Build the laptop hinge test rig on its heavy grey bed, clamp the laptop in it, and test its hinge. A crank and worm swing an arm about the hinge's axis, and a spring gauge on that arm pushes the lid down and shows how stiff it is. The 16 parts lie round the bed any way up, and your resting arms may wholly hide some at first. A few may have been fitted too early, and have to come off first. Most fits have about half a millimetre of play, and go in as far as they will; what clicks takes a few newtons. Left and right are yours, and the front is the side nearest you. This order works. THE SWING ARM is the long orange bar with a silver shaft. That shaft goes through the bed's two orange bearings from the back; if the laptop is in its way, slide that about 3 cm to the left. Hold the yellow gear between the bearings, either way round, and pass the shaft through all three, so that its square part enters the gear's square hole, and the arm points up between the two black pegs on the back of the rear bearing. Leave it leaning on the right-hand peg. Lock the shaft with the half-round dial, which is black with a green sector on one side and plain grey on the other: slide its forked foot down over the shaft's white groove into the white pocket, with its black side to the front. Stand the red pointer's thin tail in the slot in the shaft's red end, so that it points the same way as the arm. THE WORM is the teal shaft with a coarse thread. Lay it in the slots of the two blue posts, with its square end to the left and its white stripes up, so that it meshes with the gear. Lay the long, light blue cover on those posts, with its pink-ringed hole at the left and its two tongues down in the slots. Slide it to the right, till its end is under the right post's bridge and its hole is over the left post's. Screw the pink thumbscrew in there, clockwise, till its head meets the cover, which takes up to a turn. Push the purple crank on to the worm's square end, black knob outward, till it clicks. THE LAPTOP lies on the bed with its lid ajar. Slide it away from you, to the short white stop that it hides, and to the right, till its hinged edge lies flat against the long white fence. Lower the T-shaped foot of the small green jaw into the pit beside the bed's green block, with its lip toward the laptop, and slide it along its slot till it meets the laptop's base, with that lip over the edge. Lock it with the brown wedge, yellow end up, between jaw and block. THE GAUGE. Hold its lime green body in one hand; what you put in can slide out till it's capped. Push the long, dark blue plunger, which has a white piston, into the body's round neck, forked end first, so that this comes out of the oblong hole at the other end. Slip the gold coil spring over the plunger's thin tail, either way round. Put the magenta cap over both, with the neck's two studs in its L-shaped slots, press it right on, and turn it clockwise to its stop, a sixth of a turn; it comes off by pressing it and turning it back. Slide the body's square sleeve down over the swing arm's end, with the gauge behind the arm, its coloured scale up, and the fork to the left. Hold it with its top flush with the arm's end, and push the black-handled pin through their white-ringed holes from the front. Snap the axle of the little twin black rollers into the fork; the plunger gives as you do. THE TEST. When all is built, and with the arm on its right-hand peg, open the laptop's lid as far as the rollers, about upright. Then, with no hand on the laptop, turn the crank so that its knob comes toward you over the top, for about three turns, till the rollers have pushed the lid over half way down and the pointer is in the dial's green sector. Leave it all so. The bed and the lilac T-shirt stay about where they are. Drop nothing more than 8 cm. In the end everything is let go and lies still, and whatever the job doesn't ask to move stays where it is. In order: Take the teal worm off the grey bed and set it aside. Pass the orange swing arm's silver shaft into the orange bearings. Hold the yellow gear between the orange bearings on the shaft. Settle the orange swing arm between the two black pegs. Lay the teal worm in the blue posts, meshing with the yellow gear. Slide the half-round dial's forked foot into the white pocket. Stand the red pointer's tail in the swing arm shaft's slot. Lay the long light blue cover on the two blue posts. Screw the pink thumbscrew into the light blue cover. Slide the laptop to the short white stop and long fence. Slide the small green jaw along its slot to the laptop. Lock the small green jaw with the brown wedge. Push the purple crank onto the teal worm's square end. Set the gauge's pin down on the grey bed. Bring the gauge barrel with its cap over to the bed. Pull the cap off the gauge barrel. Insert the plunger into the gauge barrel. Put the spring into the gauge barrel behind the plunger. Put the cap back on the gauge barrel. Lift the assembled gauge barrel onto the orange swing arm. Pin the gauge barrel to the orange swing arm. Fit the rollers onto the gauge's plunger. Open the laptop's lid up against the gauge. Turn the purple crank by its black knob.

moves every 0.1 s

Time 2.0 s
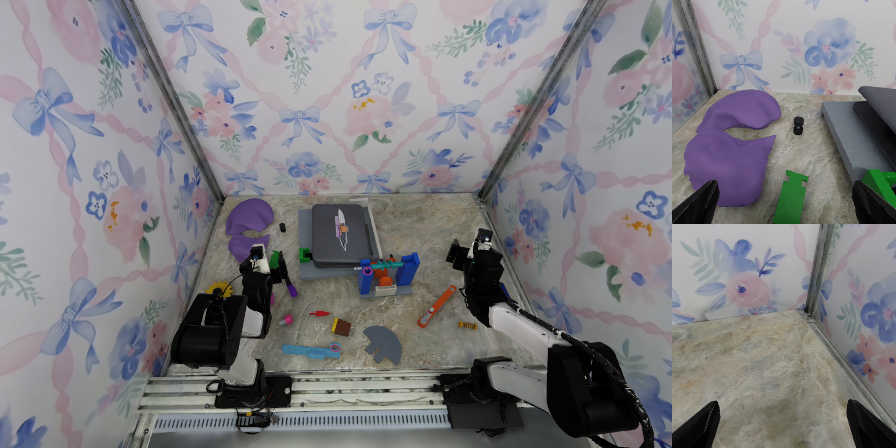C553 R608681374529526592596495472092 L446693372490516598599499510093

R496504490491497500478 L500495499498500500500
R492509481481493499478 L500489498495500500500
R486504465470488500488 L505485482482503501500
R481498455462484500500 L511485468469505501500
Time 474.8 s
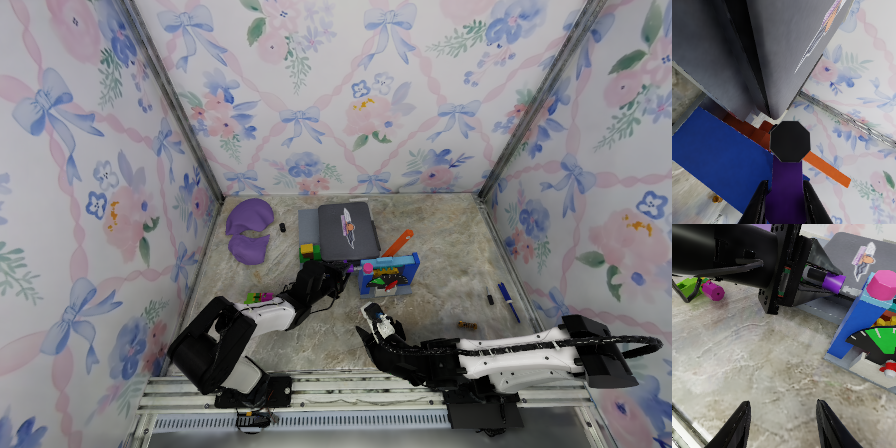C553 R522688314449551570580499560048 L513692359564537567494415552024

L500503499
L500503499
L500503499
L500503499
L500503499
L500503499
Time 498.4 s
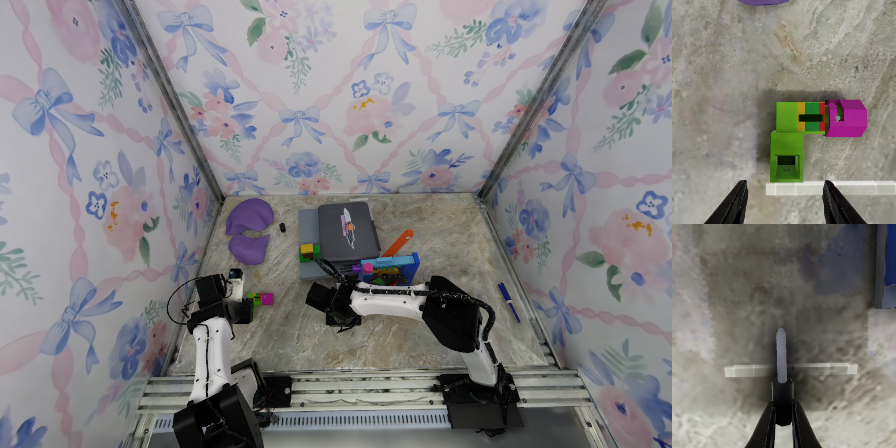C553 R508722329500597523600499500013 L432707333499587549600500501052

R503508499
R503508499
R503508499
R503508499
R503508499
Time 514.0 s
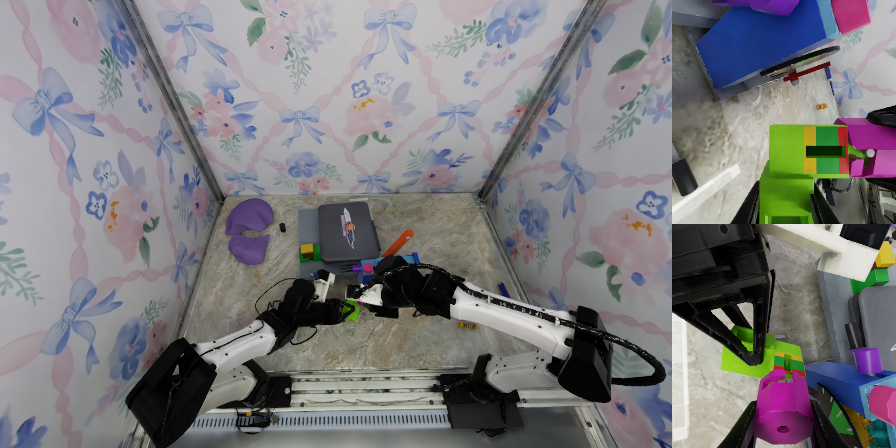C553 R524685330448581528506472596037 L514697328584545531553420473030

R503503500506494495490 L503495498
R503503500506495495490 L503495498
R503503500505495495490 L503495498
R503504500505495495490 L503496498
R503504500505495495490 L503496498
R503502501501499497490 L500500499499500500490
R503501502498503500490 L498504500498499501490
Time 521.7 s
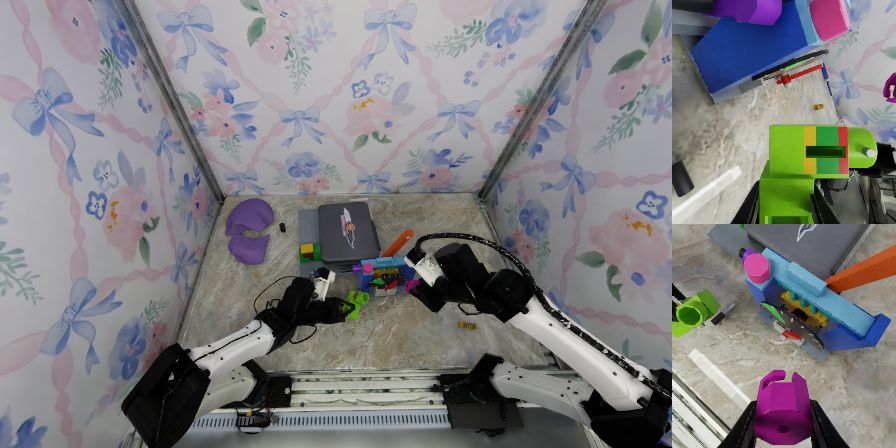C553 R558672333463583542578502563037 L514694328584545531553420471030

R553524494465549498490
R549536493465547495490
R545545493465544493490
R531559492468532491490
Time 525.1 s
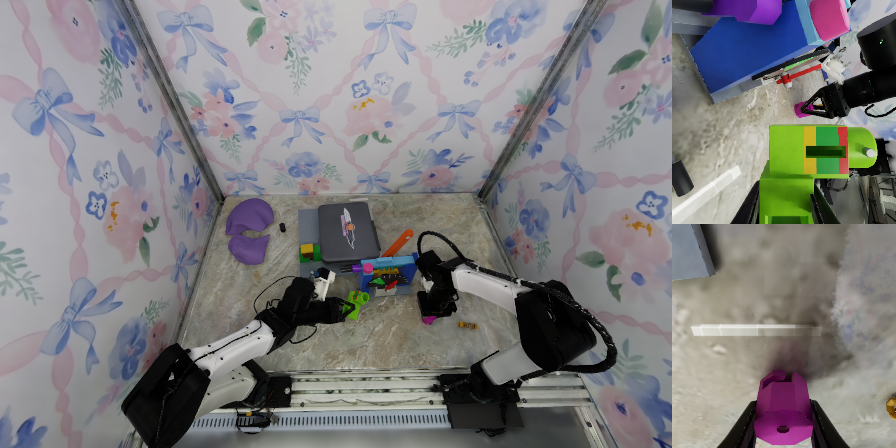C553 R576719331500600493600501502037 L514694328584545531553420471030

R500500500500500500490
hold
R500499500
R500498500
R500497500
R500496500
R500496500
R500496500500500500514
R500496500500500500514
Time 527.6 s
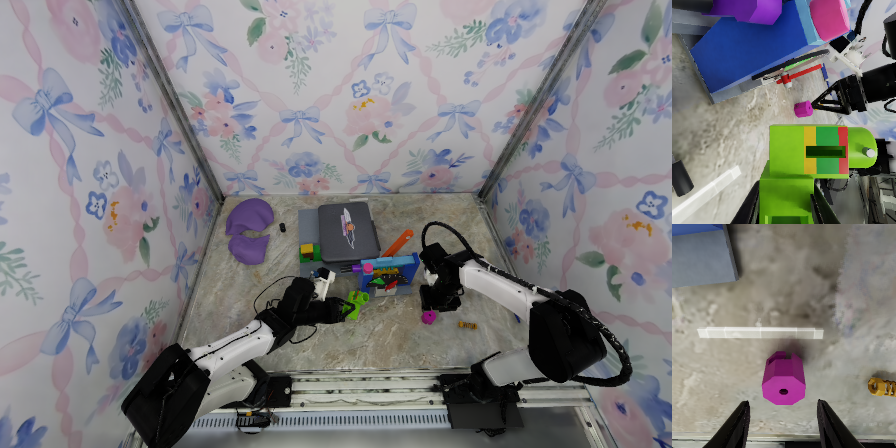C553 R578709333496600496600504501049 L514694328584545531553420471030

R543482490507497523500
R553491488516495532500
R563502486530497528500
R562506492541497521500
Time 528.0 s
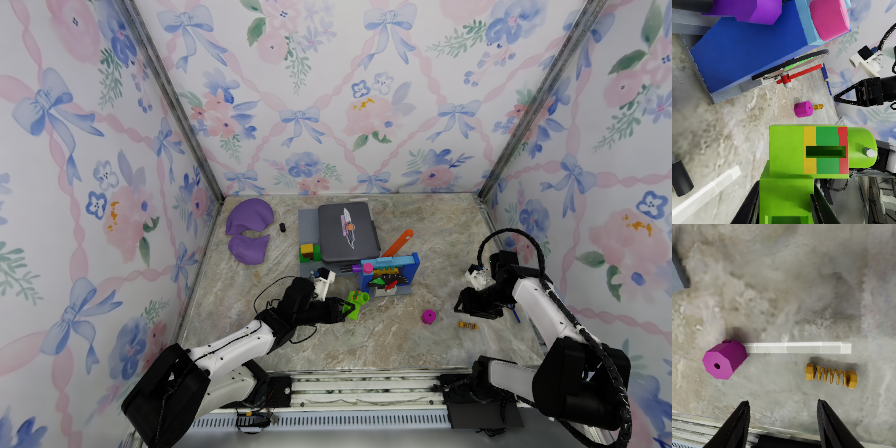C553 R601706329473595515595529488049 L514694328584545531553420471030

R560505499550495506471
R561501505555493493471
R562499508555489477485
R563498508552487466500
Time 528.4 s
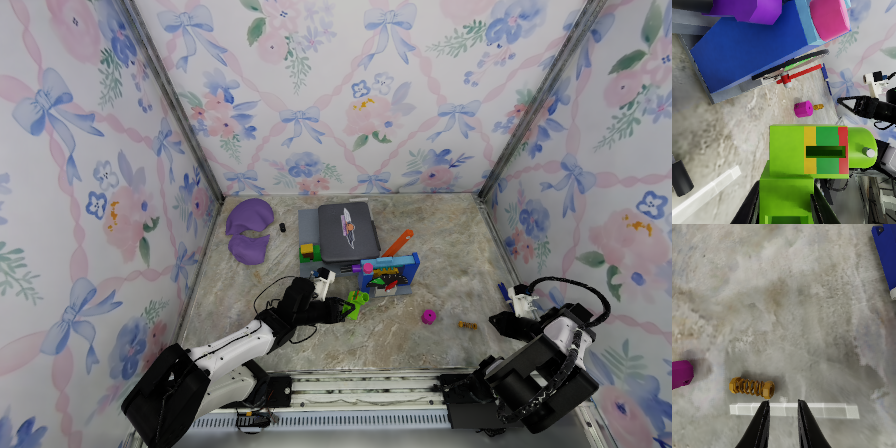C553 R623710325481580557595530491021 L514694328584545531553420471030

R559497508545484459500
R555496507538483456500
R545495507530484460500
R536495506525485465500
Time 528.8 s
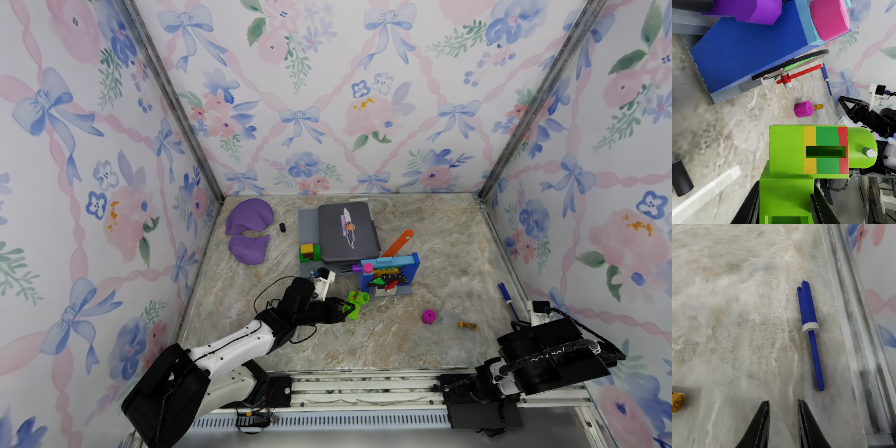C553 R640712324499562579600499503021 L514694328584545531553420471030

R525493507519488472500
R515494506515490479500
R506493507511493486500
R500495506509495492500
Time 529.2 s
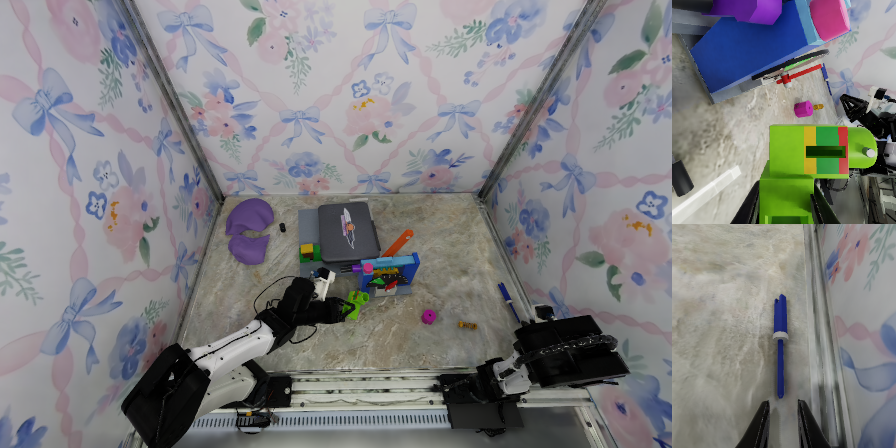C553 R647711324504553584597478509021 L514694328584545531553420471030

R496497505507496497500
R494498504507497499500
R494499504506497501500
R494499504506498501500
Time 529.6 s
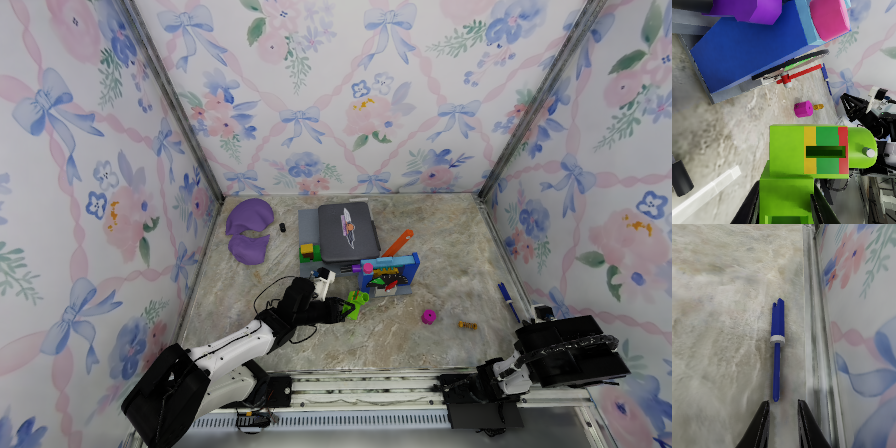C553 R647711325504551586596475510021 L514694328584545531553420471030

R494499503505498502500
R496499502503499501500
R498499502
hold
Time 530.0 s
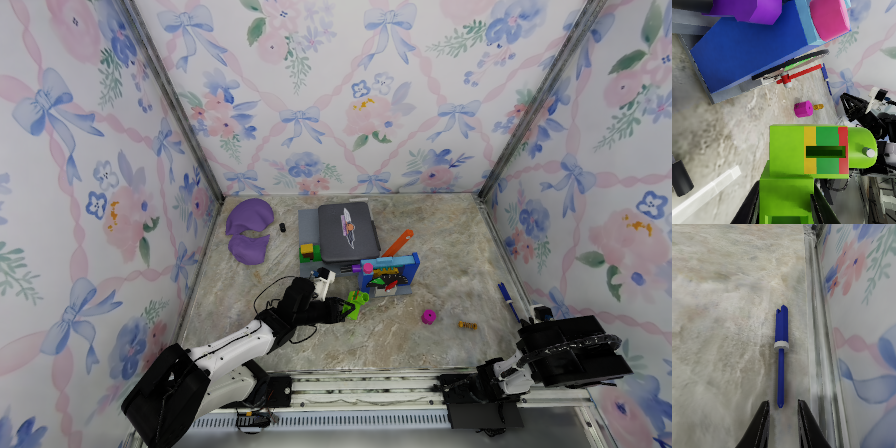C553 R646711325503548588596476510021 L514694328584545531553420471030

hold
hold
hold
R501500500496501496510
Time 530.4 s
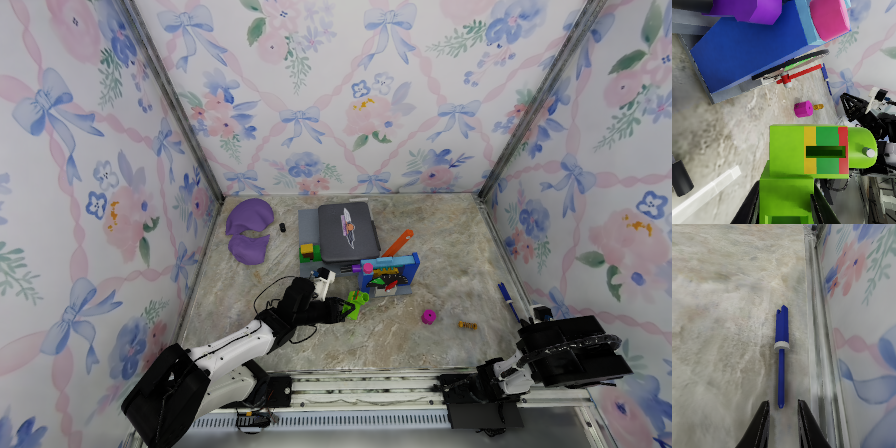C553 R646711325503548588596476510023 L514694328584545531553420471030

R502501501491502491510
R506500503480506488505
R511502504470511487500
R512504503467514496500
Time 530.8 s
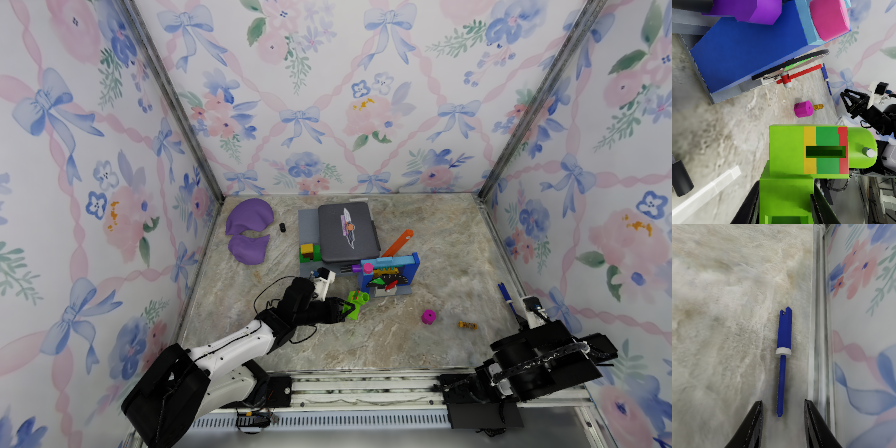C553 R644709329508559580592466516030 L514694328584545531553420471030

R513508498466517505500
R515508494470517509500
R515505492474515508500
R510506489478513507500
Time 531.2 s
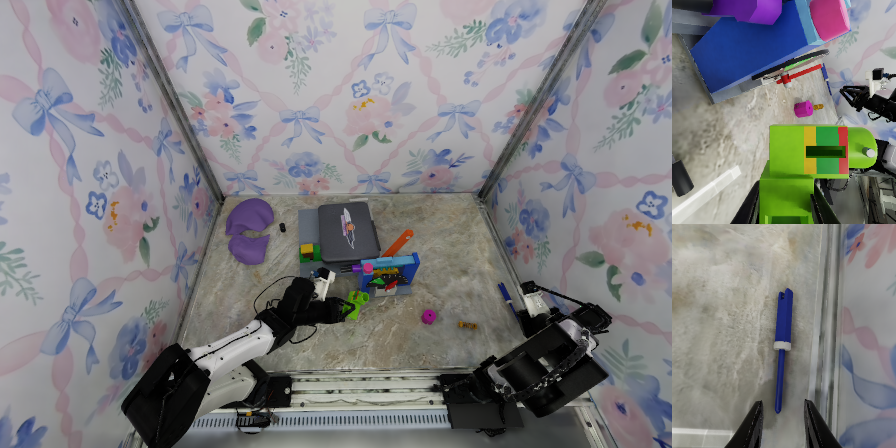C553 R646710331509578562596476516030 L514694328584545531553420471030

R508505490481510506500
R507503492484508505500
R507501493485506504500
R507499494487505503500
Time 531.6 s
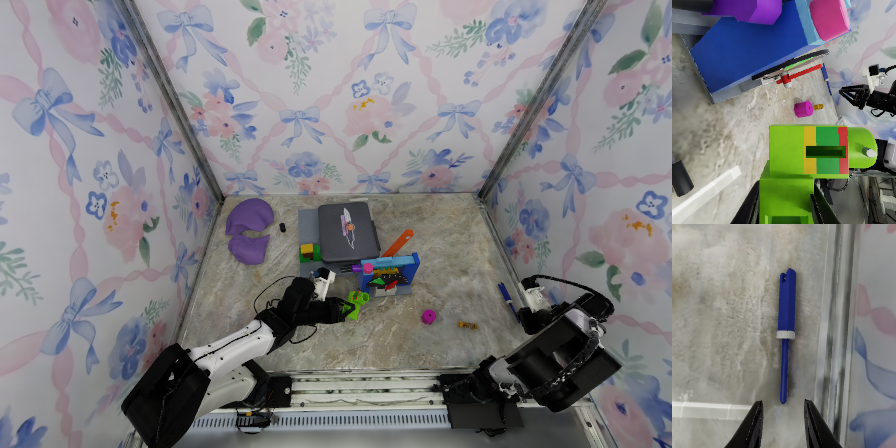C553 R646711330506586551598486513030 L514694328584545531553420471030

R506499495487504503500
R506499495488504503500
R505499495488503503500
R505499495488503502500
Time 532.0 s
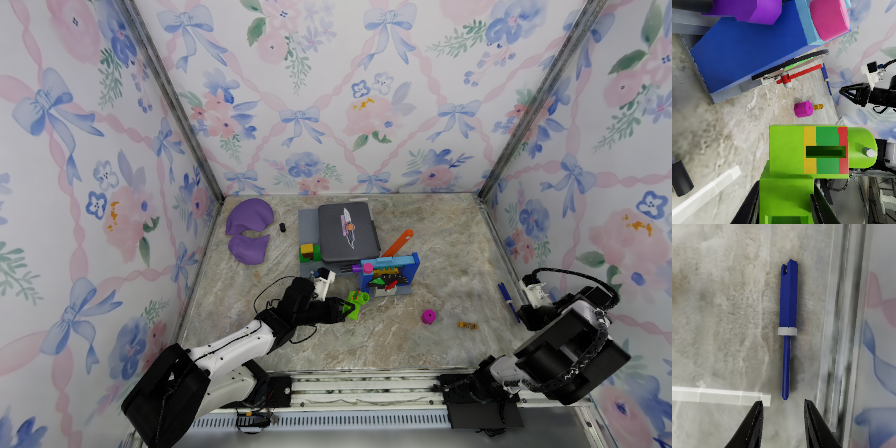C553 R646711330501590543599492513030 L514694328584545531553420471030

R505498495488502502500
R505498495488502502500
R506498495488502502500
R505499495488502501500
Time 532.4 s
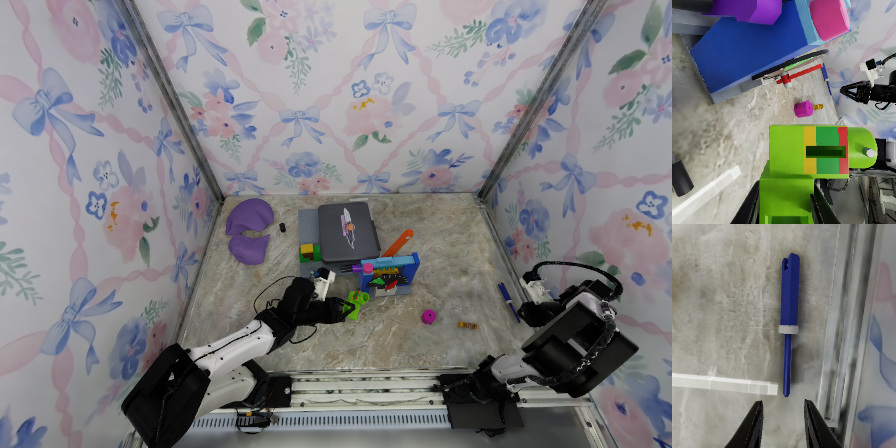C553 R647710331497593536599498513030 L514694328584545531553420471030

R504499495489502501500
R504499495490501500500
R505498495490501500500
R505498496492501499500
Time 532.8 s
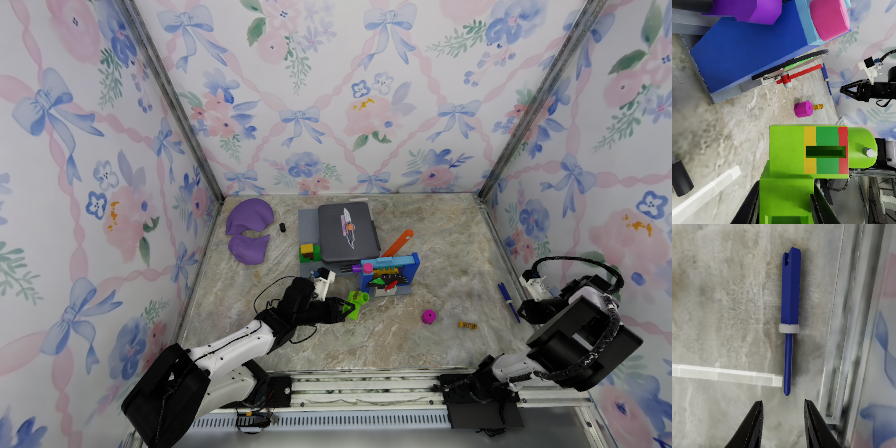C553 R647711331495595531599501512030 L514694328584545531553420471030

R506498496493501499500
R505498495494501498500
R505498496494501498500
R505498496495500497500
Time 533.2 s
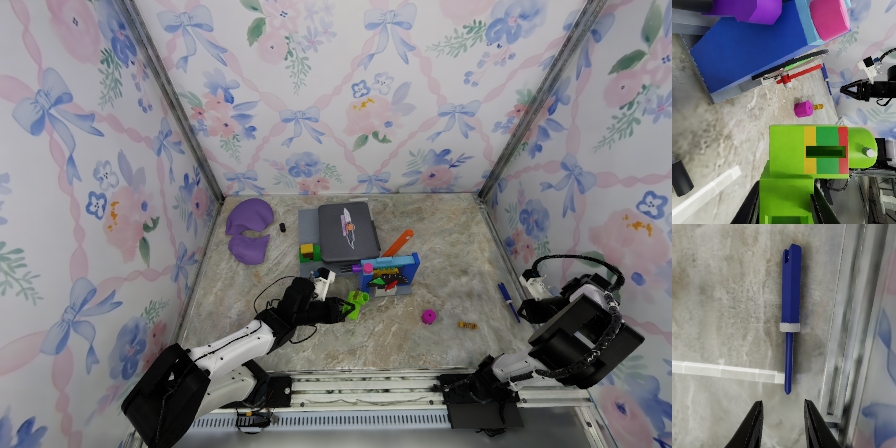C553 R647711331494596529599503512030 L514694328584545531553420471030

R506498496495500497500
R505498497496500497500
R503499497497500498500
R501500498
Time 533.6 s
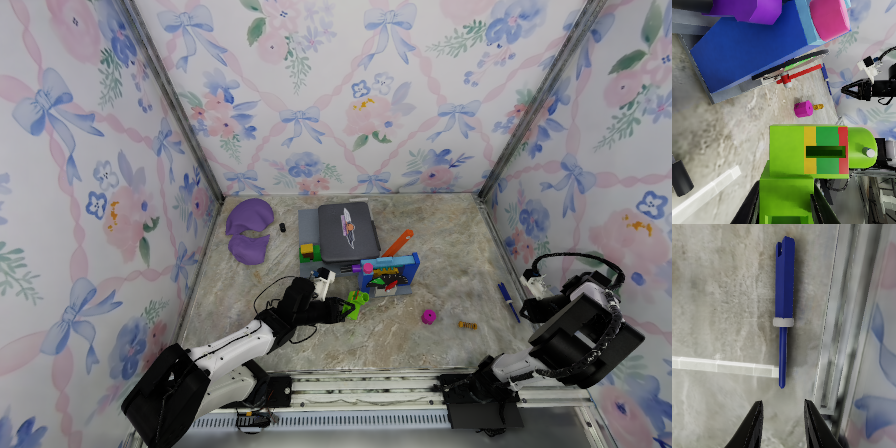C553 R648710330497597526599501512030 L514694328584545531553420471030

hold
hold
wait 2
R500505502
R500511503
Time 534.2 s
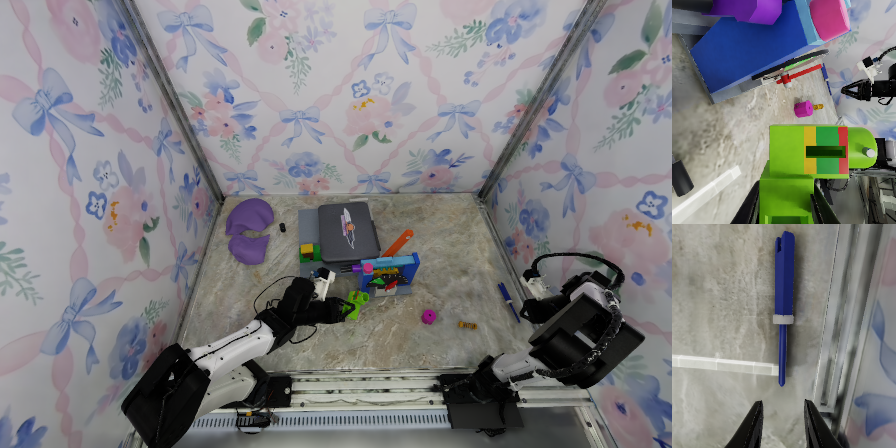C553 R648710330497597525599501512030 L514694328584545531553420471030

R499518504501501501500
R499523504
R498523503
R499517504
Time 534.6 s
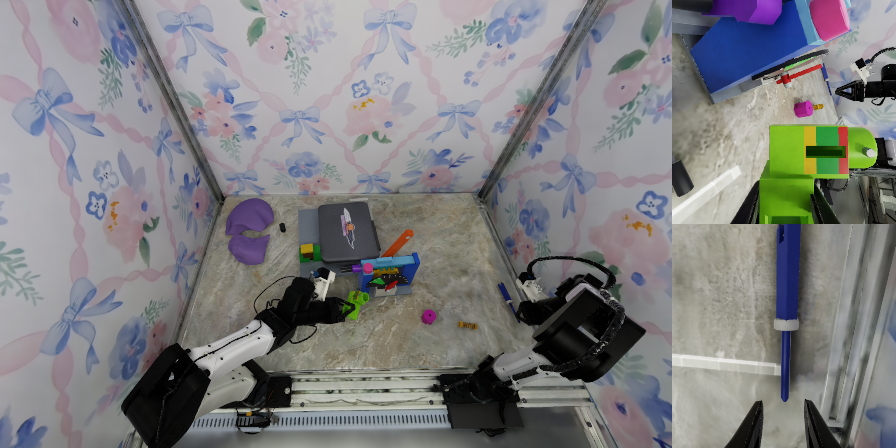C553 R647716330495597523599502511030 L514694328584545531553420471030

R500513504
R500512504
R499513503
R499514502
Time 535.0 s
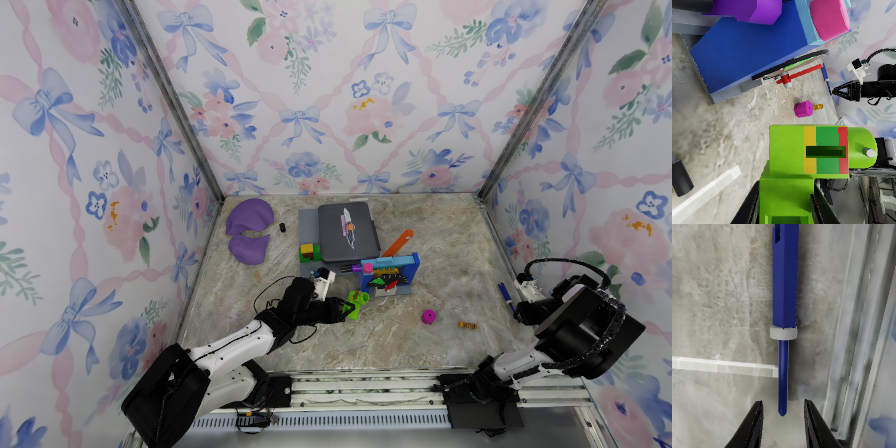C553 R648719331496597524599501511030 L514694328584545531553420471030

R499511502
R499511501
R498511501501501500500
R497509501
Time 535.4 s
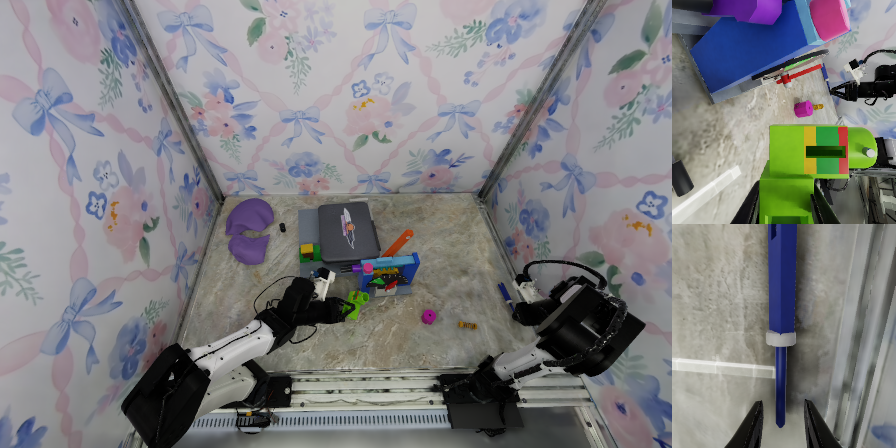C553 R648721332496597525599501511030 L514694328584545531553420471030

R497507500
R498505500
R498505499
R497505499
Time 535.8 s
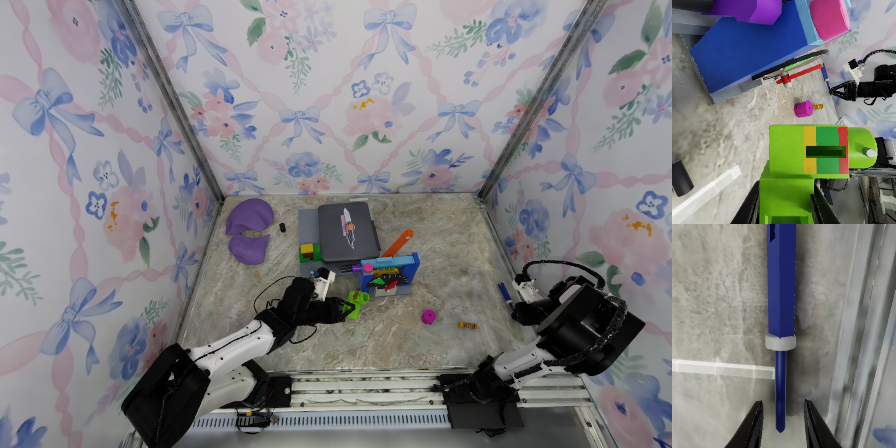C553 R648721332497597525599501510030 L514694328584545531553420471030

R497505499
R498504499
R499502500
hold
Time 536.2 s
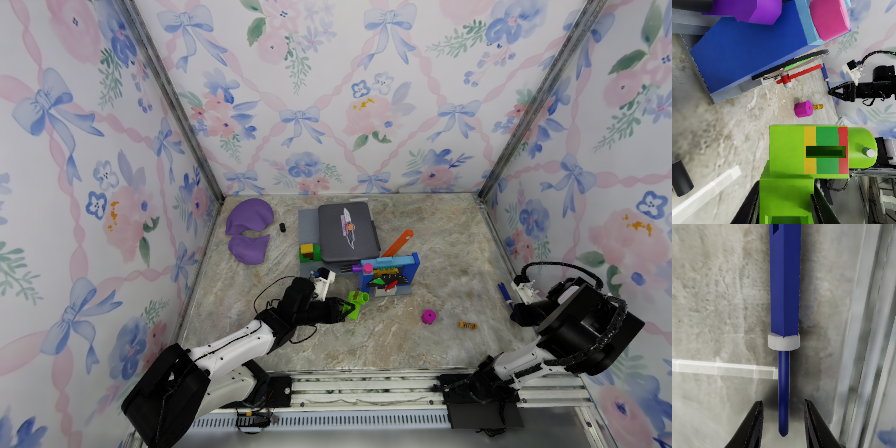C553 R648722332496597525600501510030 L514694328584545531553420471030

hold
R499500500501500501470
R500499501501500501470
R499500500501500501488
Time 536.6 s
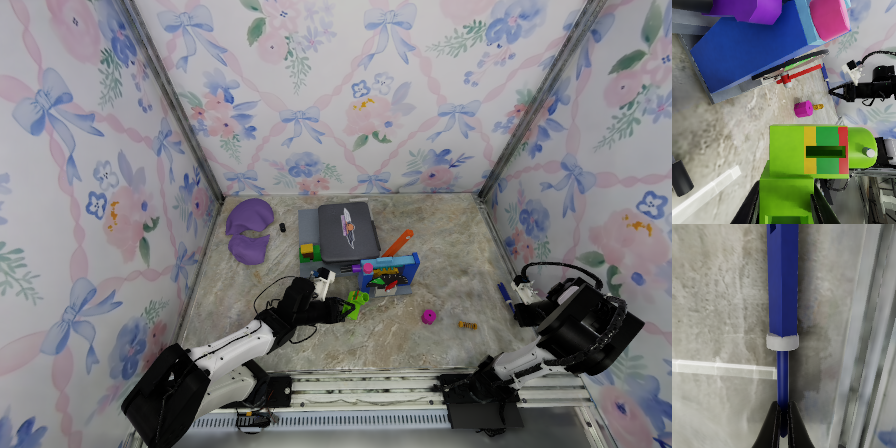C553 R648723332496597525600501510006 L514694328584545531553420471030

R499499500501500501494
R499500500501500501494
R500500500500500500494
hold
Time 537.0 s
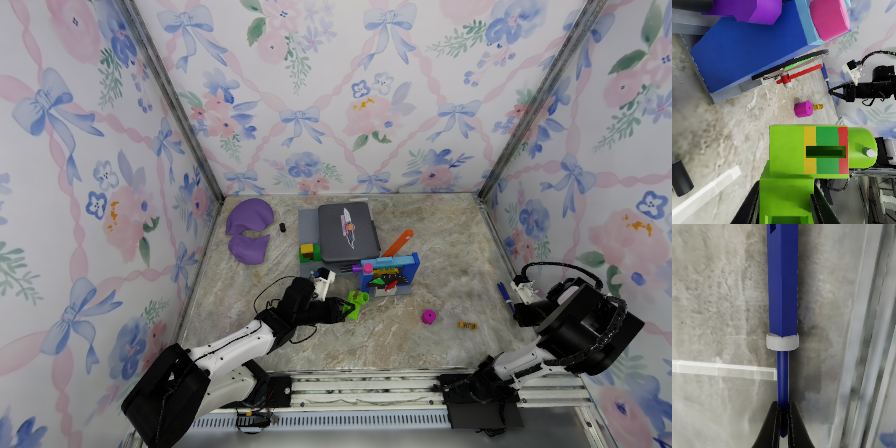C553 R647723332496597525599502510006 L514694328584545531553420471030

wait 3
R499495499 L503489503506497496490
R498490498499500501494 L505477505511494492490
R496481498500501502494 L508458508520490483490
R495472498501502502494 L508444511525486475490
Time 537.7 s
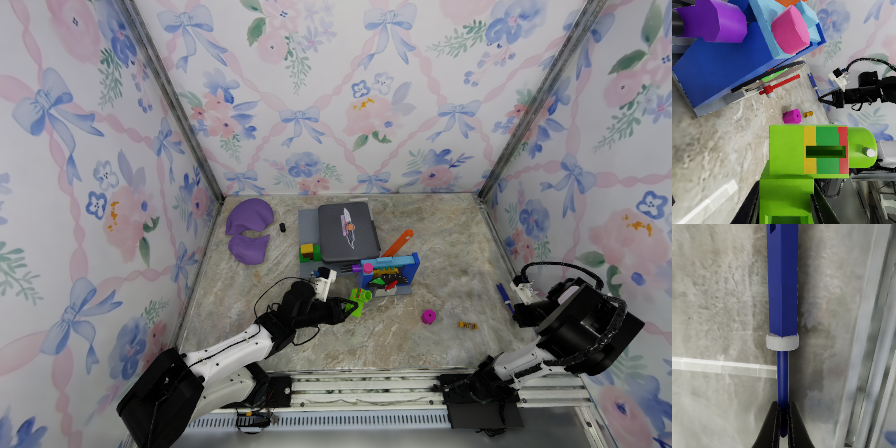C553 R646721331494597524599504510006 L516688328586534537548420464030

R486462500505509504494 L507447512523485474490
R475456500508515508494 L505450512519485474490
R456452497511524515494 L502460512514487479490
R441450493513530522494 L499471510509490483490
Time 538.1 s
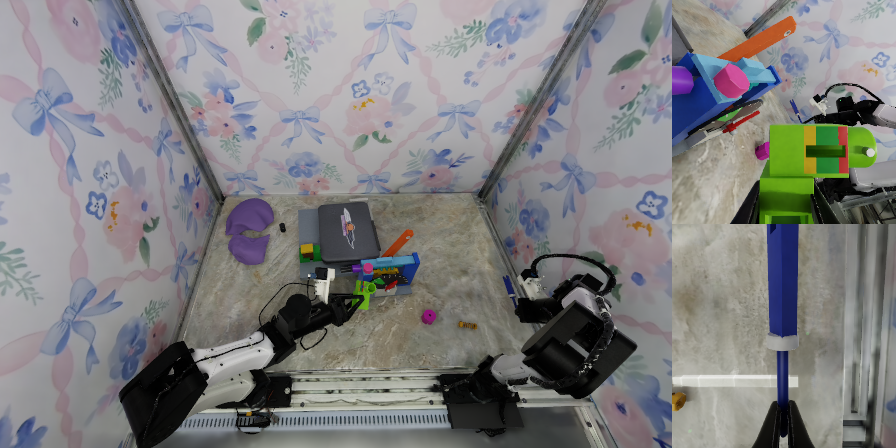C553 R640708331494594534600508496006 L519678329587511548536419453030

R428451490512532529494 L497479508506492488490
R422451490512532534494 L496486506504494492490
R422451490510529537494 L496491503503496495490
R422451489509527539494 L496496503501496496490
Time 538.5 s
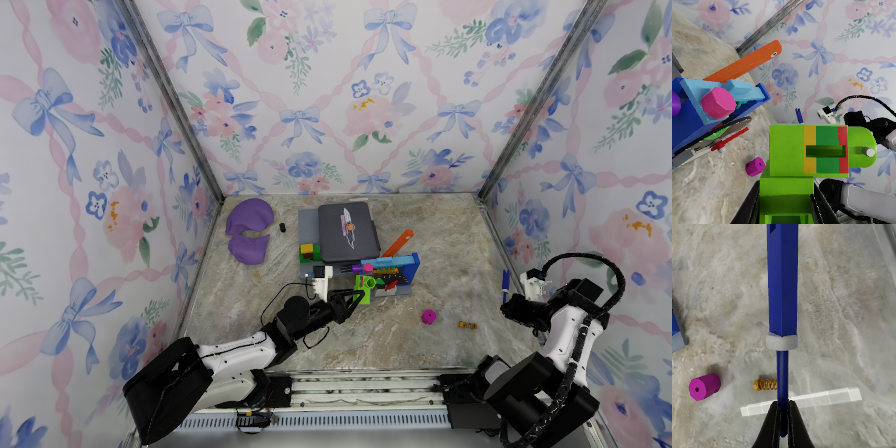C553 R620692328484585550589535471006 L519674330586503551532419451030

R423450489506522541494 L496499502501497497490
R424447491505519542494 L496500502500497498490
R426442492503513542494 L497500501
R427441492501508543494 L499498501
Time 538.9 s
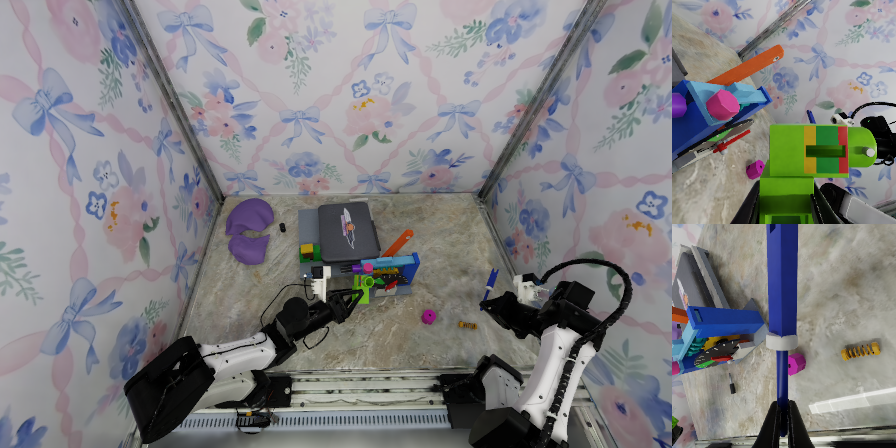C553 R598677324464572559566564462006 L519674331585502553532418452030

R427441490496500543494 L499498500
R427441488493493543494
R428440487487486542494
R430439487483481541494
